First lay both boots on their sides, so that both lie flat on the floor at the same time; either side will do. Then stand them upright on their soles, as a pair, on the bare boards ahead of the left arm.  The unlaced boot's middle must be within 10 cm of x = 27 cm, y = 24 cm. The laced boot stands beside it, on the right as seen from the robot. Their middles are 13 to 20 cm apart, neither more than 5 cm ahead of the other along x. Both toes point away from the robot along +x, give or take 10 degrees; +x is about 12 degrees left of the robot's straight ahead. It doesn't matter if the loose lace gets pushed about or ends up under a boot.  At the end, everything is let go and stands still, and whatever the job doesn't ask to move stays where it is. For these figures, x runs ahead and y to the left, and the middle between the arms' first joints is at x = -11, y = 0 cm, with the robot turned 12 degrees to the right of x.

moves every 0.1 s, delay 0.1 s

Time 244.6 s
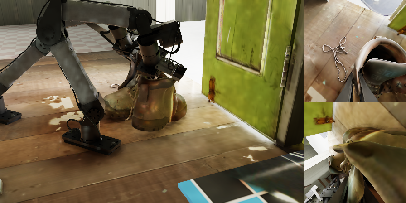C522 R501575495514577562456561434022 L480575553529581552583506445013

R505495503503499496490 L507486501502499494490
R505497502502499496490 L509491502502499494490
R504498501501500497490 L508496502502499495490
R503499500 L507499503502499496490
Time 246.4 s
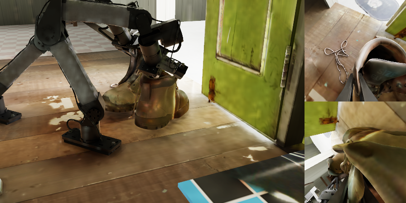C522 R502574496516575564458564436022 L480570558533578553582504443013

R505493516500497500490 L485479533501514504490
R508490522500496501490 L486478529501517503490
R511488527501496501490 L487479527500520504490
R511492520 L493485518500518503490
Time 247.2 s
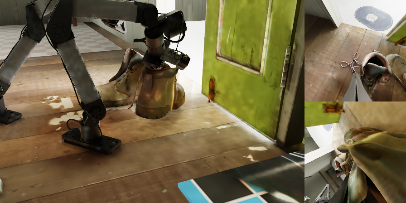C522 R504569509508573568465565433022 L469548581545572554572507431000

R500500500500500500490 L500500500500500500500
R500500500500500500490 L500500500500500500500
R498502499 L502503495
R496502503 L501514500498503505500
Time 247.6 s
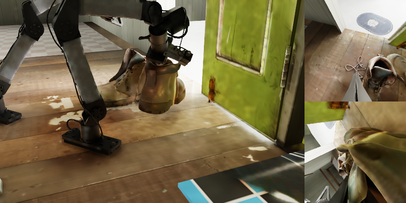C522 R506567513507572569466567434022 L466541586548567557572507431000

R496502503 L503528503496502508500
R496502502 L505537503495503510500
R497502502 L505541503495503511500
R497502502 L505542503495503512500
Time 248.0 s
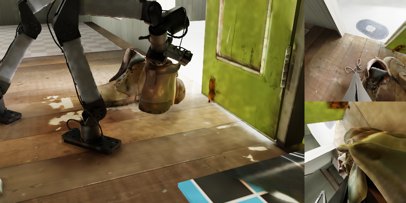C522 R505567513507572569466567434022 L466536585551563558572505431000

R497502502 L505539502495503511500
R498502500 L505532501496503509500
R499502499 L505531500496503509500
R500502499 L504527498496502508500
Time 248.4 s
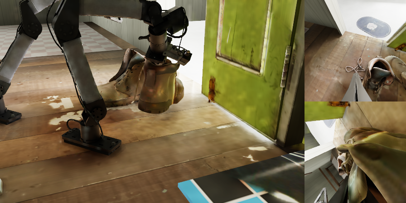C522 R505567514506572569467567433022 L466540586549565558572507431000

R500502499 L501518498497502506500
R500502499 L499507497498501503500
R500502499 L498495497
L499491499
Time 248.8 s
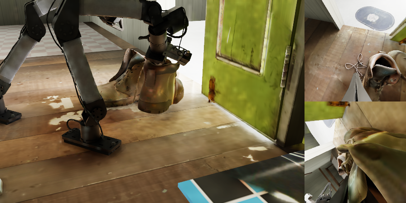C522 R504567514505572569467567433022 L467548586545571554570510429000

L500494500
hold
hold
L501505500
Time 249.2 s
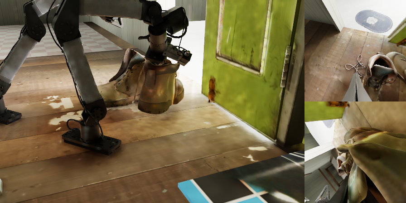C522 R505568514506572569467566433022 L467544586547570554570509429000

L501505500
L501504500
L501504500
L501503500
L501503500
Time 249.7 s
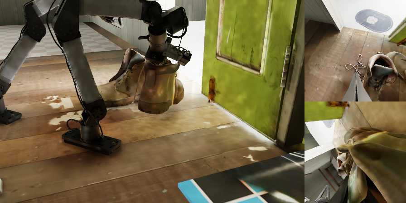C522 R505568514506572569467566433022 L467545586546570554570509429000

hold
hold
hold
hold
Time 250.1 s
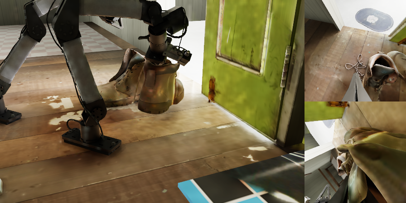C522 R505568514506572569467566433022 L467546586546571554570509429000

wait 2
L500506496498502501514
L499512491496504503512
L499520482492508505521
L498515475490511504512
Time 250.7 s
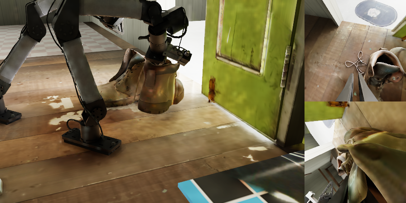C522 R505568514506572569467566433022 L466554585541576550568511428015

L498503478493510501506
L496499477493510501512
L494497476494510501512
L494496475494510501507
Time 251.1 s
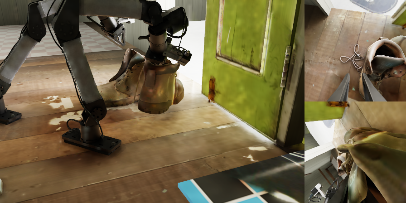C522 R505568514506572569467566433022 L466564581538584540563509422032

L493495476494509501500
L494485480496508498500
L493484482497507498512
L492485483497506499512
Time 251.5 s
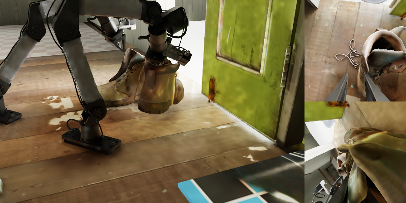C522 R505568514506572569467566433022 L466570577536588532558506419038

L493485483497506499507
L494487482496506499500
L494490481495507500500
L493493479495507500500
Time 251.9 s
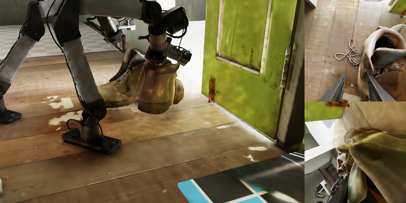C522 R505568514506572569467566433022 L466570576536588531556506418048

L493495478494507501500
L494493480495507501500
L496486485497505499500
L495484488499504498500
